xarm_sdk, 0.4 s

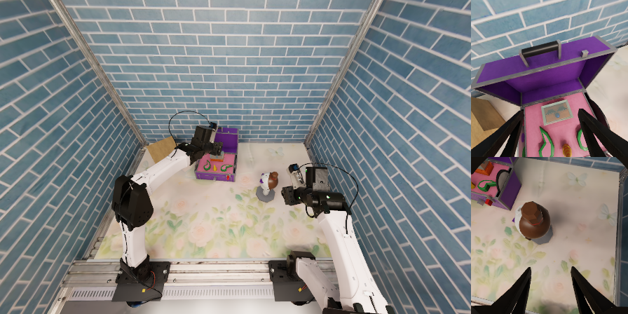R 259 -296 196, 56 12 -82, 21 -98 0, 59. L 530 45 209, 79 -20 -58, -30 -95 -8, 79. Camera -54 -58 801, 64 -1 -77, -1 -100 1
right.set_servo_cartesian([258.9, -296.1, 195.6, -179.9, -35.0, 12.3])
right.set_gripper_position(555)
left.set_servo_cartesian([529.6, 45.4, 208.7, -171.8, -53.9, -24.2])
left.set_gripper_position(735)

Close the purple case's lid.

right.set_servo_cartesian([259.2, -296.0, 195.8, -179.9, -35.0, 12.4])
right.set_gripper_position(557)
left.set_servo_cartesian([601.8, 30.5, 277.8, -183.7, -77.0, -2.4])
left.set_gripper_position(747)
